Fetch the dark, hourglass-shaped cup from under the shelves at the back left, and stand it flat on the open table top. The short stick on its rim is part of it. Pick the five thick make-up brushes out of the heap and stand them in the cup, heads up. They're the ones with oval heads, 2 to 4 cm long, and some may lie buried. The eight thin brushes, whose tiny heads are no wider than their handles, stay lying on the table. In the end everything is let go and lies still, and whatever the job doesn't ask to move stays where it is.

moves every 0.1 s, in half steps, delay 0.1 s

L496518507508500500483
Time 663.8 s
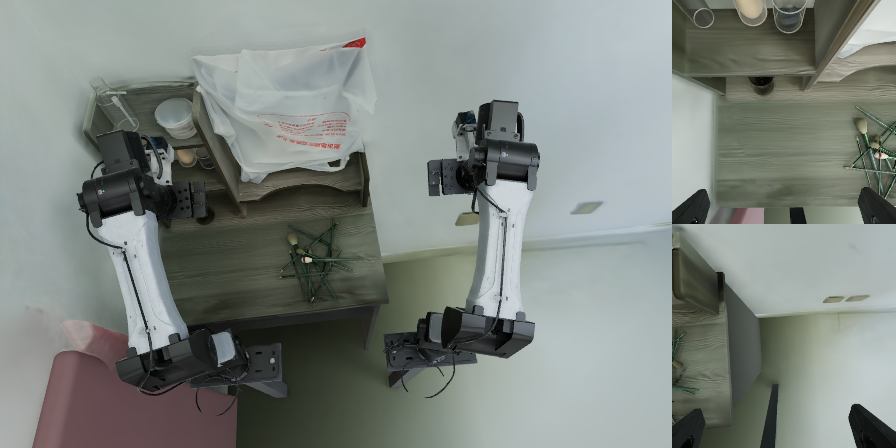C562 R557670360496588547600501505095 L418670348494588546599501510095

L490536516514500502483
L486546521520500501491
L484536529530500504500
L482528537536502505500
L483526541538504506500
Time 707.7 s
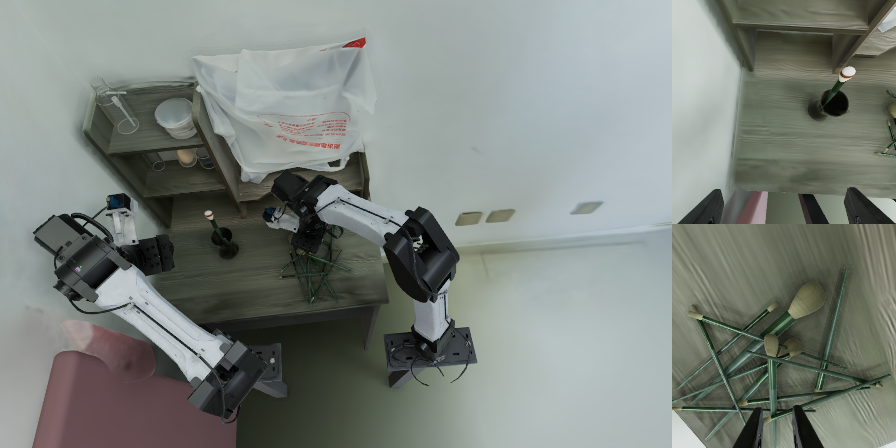C562 R478723349486599505534500594021 L404678326491583555599500517078

R525502482495502486500
R521500483495502488500
R519500482494502490500
R517500484494502490500
R517500484496502491500
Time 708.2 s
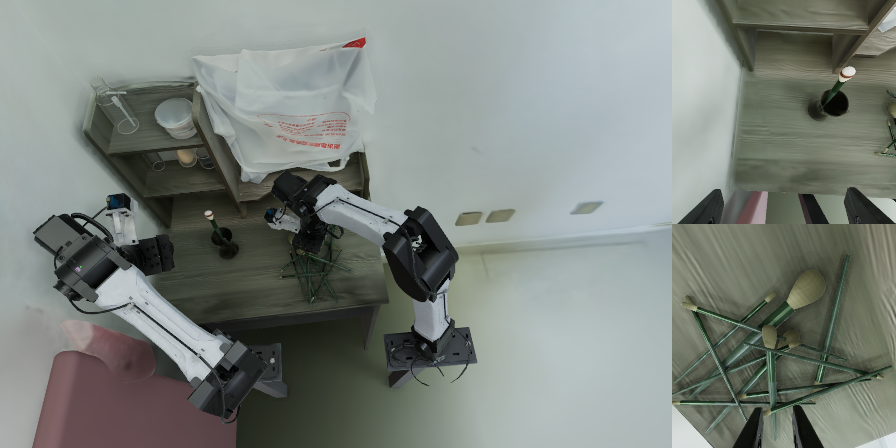C562 R479724349489599504535500594021 L404678326491583555599500517078

R514500485496500493500
R511500490
R508500494
R504498499
R502498501
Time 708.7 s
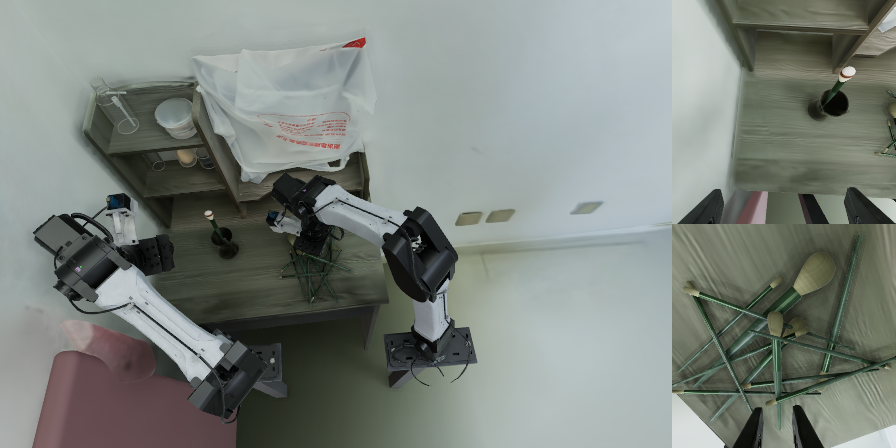C562 R481724347493600502535501594021 L404678326491583555599500517078

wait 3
R499522504
R499544504503498505500
R499544504
R497550503
R489542510503498505500
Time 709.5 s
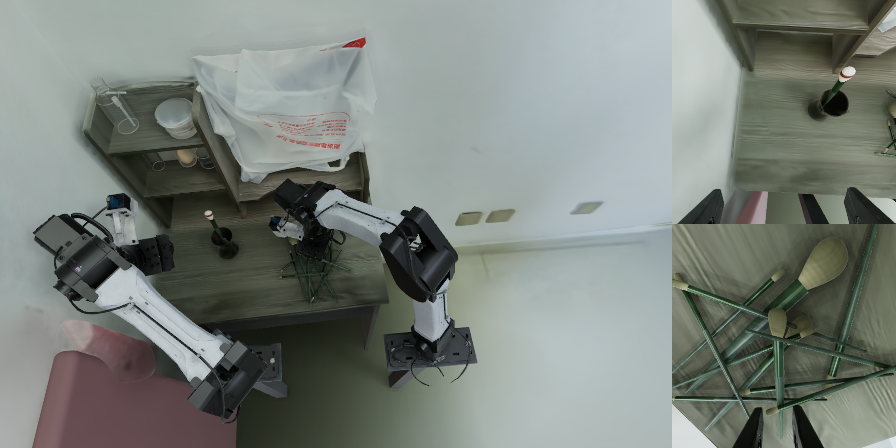C562 R482728346493600502535501594021 L404678326491583555599500517078

R490544508
R495548503
R497544503
R497540503
R497532503
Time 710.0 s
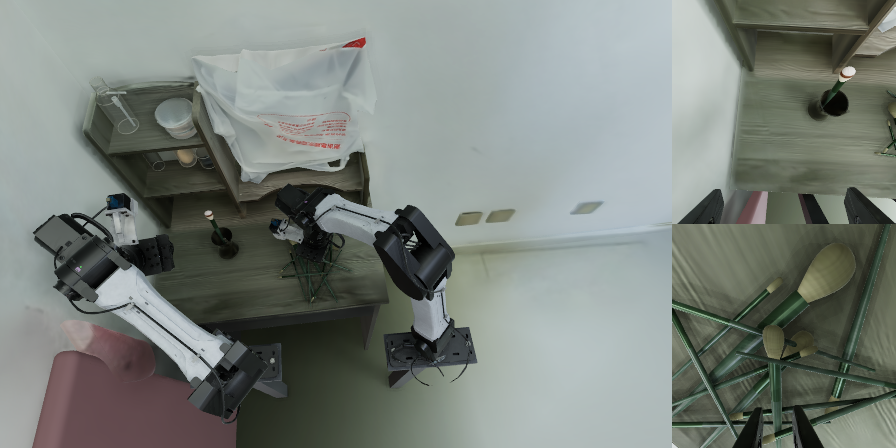C562 R481734347491600503535500594021 L404678326491583555599500517078

R499532502
R500532500
R502536499
R502532499
R501524498
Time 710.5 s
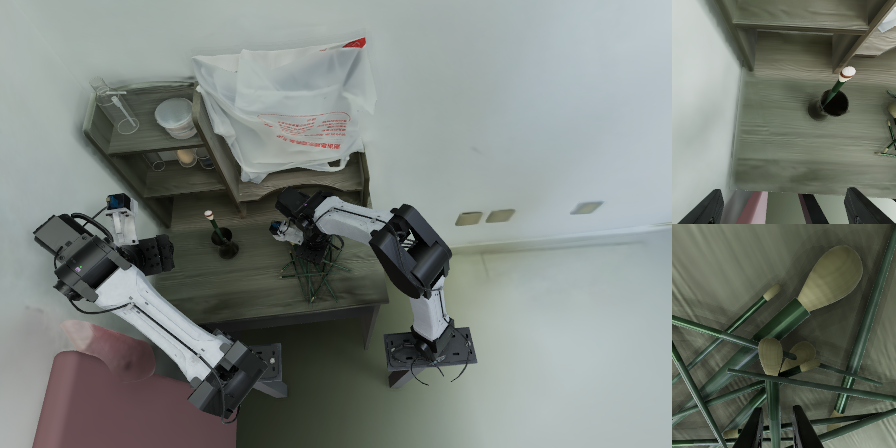C562 R480737348491599504535500594021 L404678326491583555599500517078

R498518499
R498516499
R500516500
R500514500
R500514500
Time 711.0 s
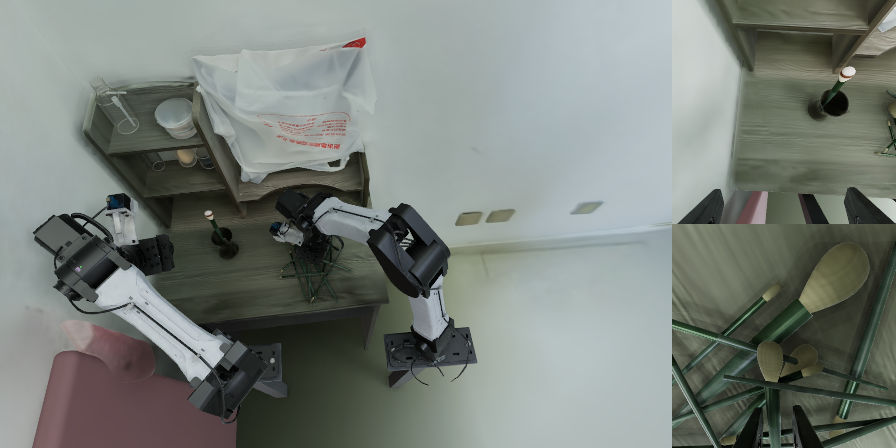C562 R480738348491600504535500594021 L404678326491583555599500517078

R500514500
R502512501
R502510499
R503506497
R503504497
hold
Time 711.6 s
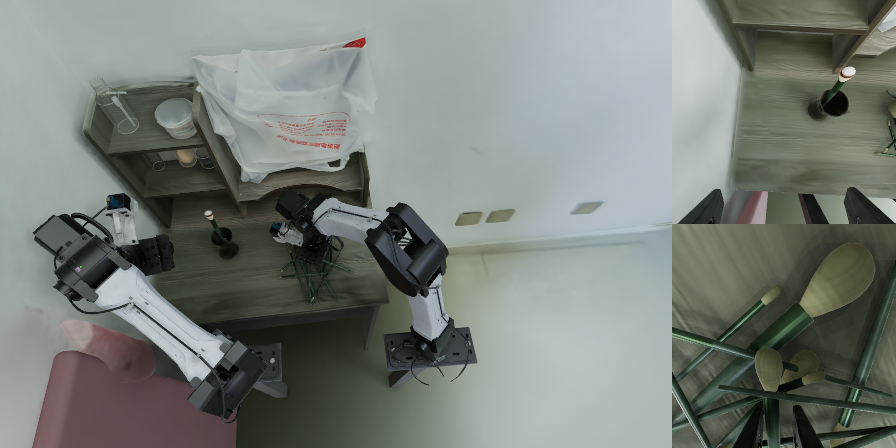C562 R480739348491600503535500594021 L404678326491583555599500517078

hold
hold
hold
R500500500500500500494
R500498500500500500494
R500500500500500500490
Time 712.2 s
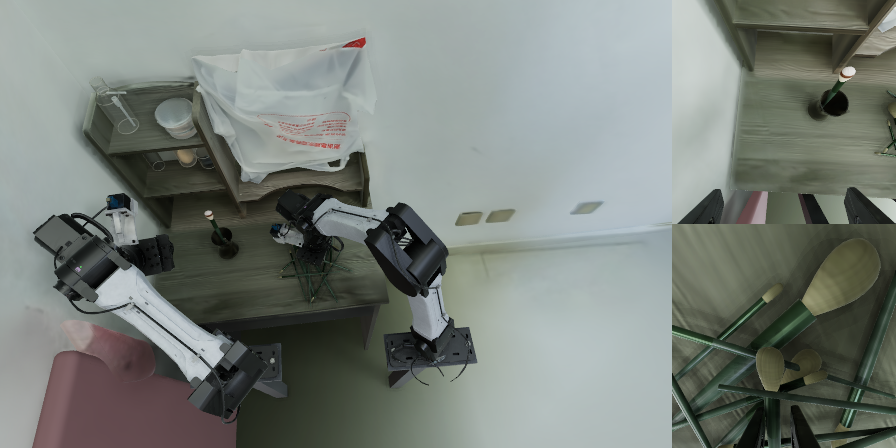C562 R480740348491600503534500594017 L404678326491583555599500517078

R500500500500500500491
R500498500500500500493
R500500500500500500495
R500500500500500500495
R500500500500500500495
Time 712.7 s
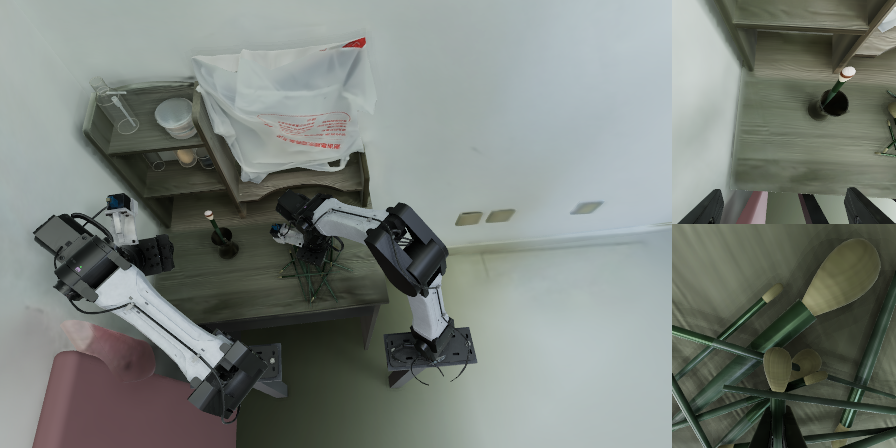C562 R480740348491600503534500594007 L404678326491583555599500517078

R483490479500500500504
R467482460
R458448464504500507500
R455416474507502514500
R450398503515506531500
R441392519519508544500
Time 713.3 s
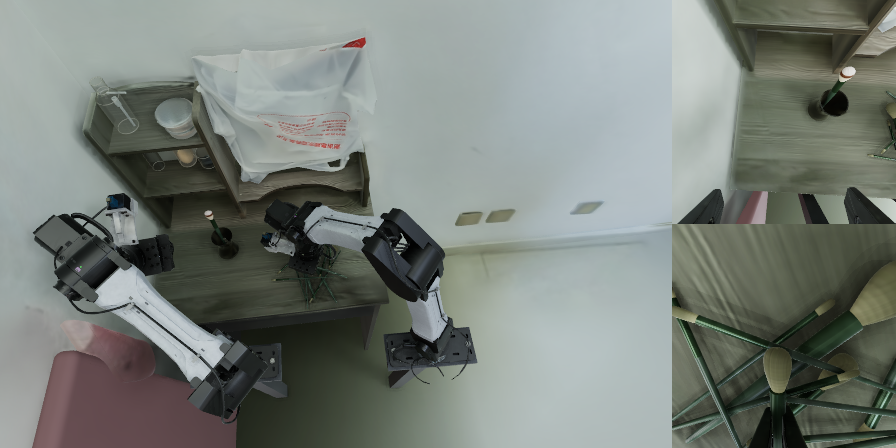C562 R475737342491599504531500595007 L404678326491583555599500517078

R436400524523506552500
R429412527522506556500
R429422525522504556500
R427420526524504558500
R422412527525502561500
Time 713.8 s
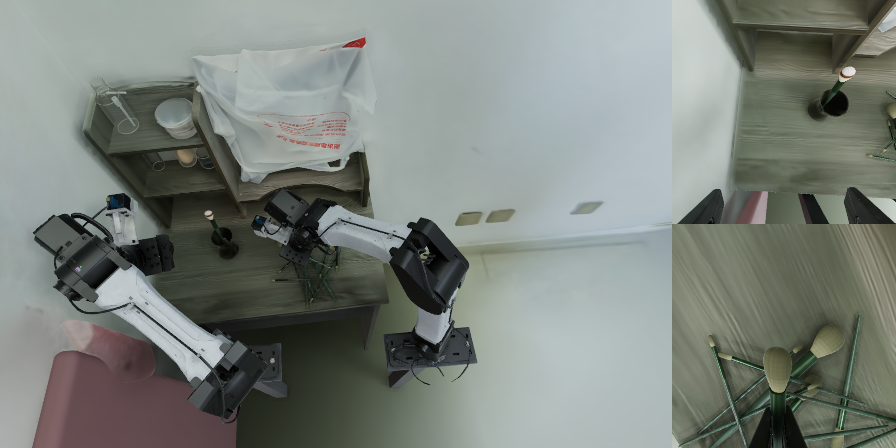C562 R467724346467593516535496594007 L404678326491583555599500517078

R418404530527502563500
R416398529528502565500
R416396527528502565500
R419394524528500565500
R419390526528500565500
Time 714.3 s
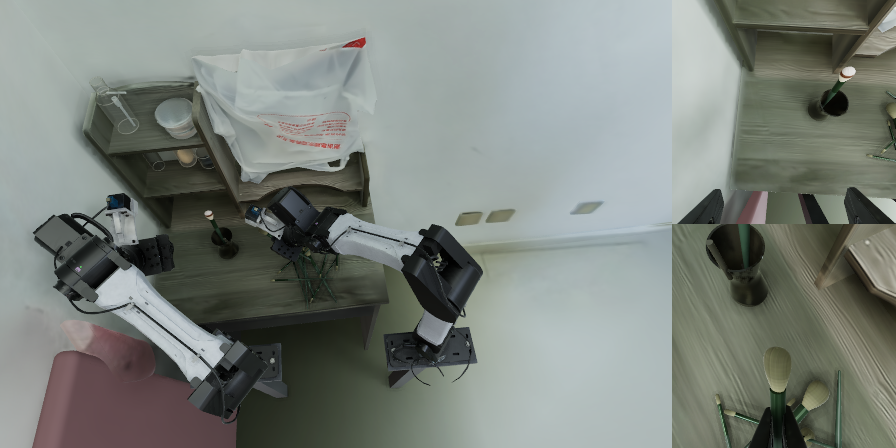C562 R456716350443577528537494593007 L404678326491583555599500517078

R421386525528500565500
R425382524528500565500
R428382522529500563500
R430384521527500563500
R432388521527500561500
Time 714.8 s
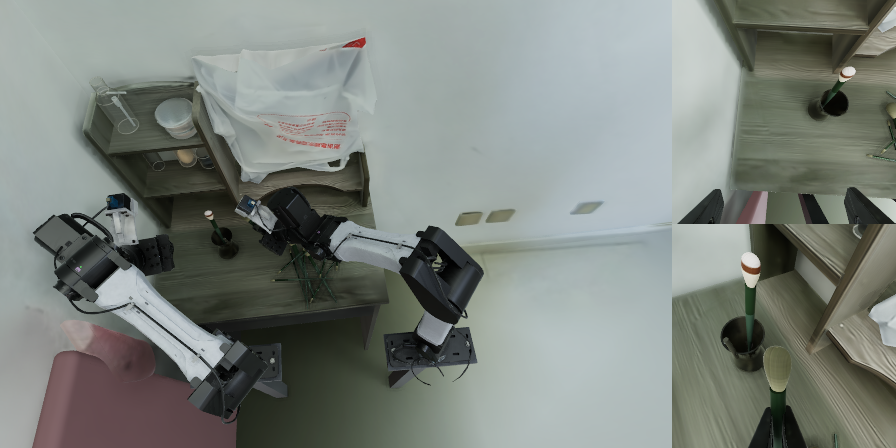C562 R446705354425554537540492592007 L404678326491583555599500517078

R433398519525500561500
R435408518524498558500
R440406515524498558500
R442400516524500558500
R443392514525500561500
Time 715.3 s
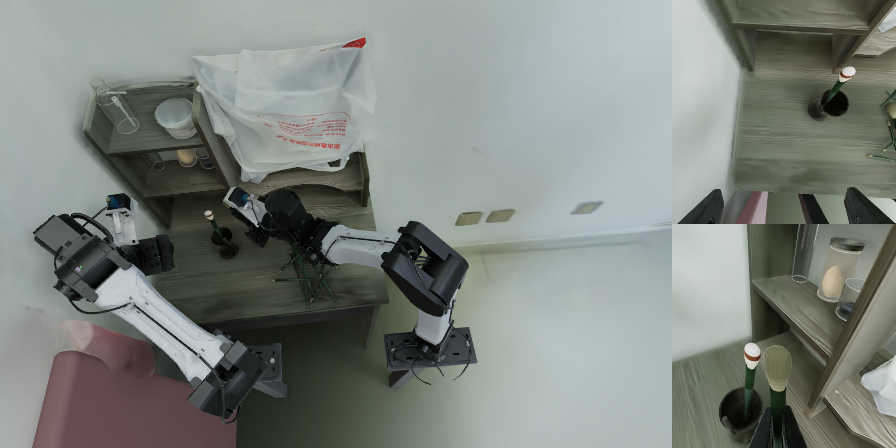C562 R435696359414528542542491590007 L404678326491583555599500517078

R458402510520500549500
R472408505516500540500
R485410502514500533500
R489418503511500528500
R489428501508500523500
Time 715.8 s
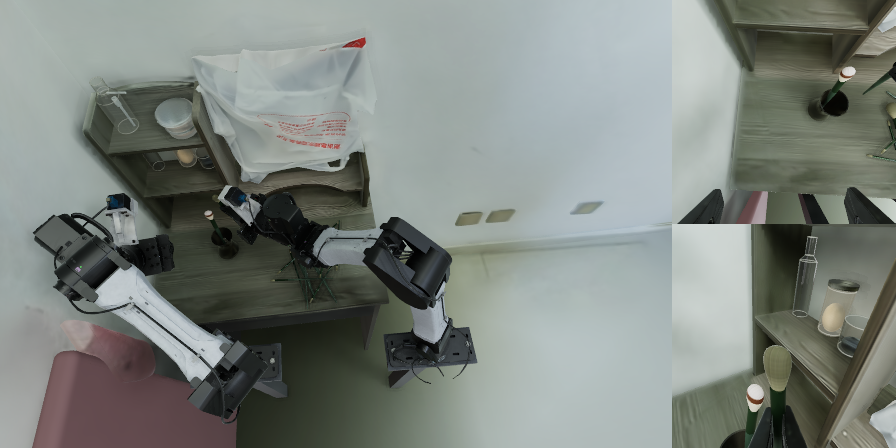C562 R430692360411513543542492590007 L404678326491583555599500517078

R491436502507500520500
R492446500506500518500
R496464499505500512500
R499482498502500507500
R500494500
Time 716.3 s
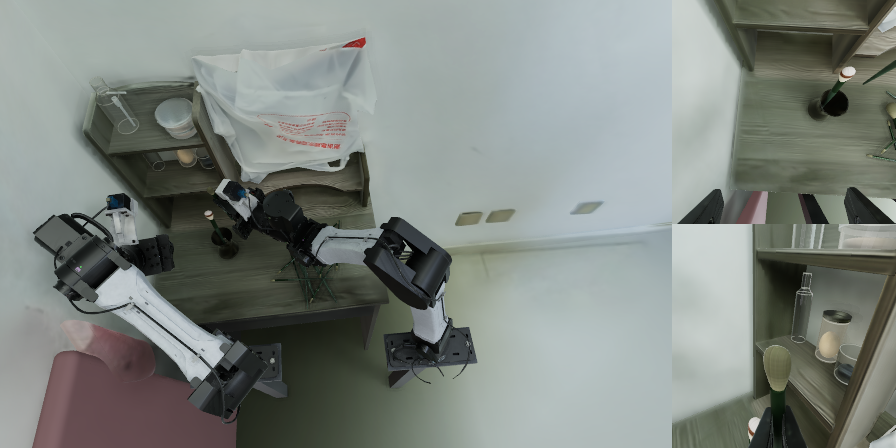C562 R428684360410503543543492590007 L404678326491583555599500517078

hold
hold
hold
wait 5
R481504487498504499500
R460506471498506501500
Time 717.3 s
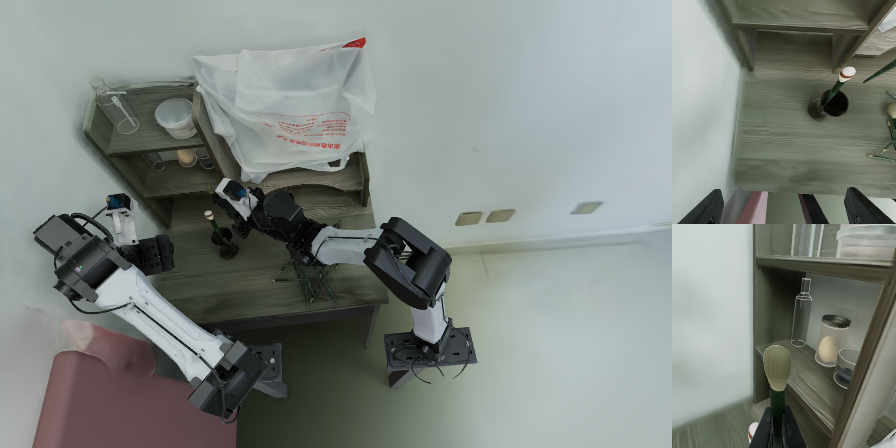C562 R428683360410501543543493590007 L404678326491583555599500517078

R447516459497502503500
R445532458497500503500
R468558479500502500500
R486570496
R497572503504504499500
